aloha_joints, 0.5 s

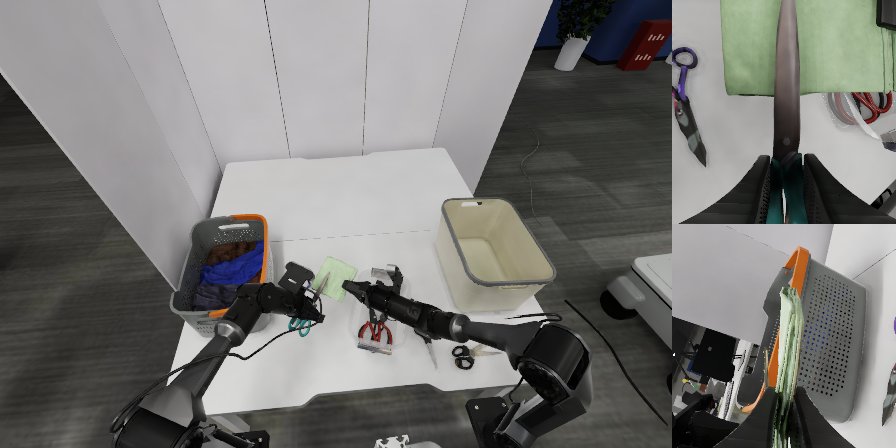R joints 39 95 -44 -24 -40 86, 331 24 244, 59 80 -15, 19 -32 -93, 7. L joints -23 78 -59 -20 48 24, 292 134 224, 35 -39 -85, -62 -78 11, 18. Camera -94 70 936, 69 -3 -73, -7 -100 -3
[-0.410, 1.363, -1.024, -0.343, 0.837, 0.414, 0.18, 0.689, 1.660, -0.760, -0.419, -0.694, 1.500, 0.07]

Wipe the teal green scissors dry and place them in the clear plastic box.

[-0.405, 1.358, -1.024, -0.350, 0.839, 0.422, 0.00, 0.771, 1.578, -0.828, -0.346, -0.526, 1.484, 0.00]
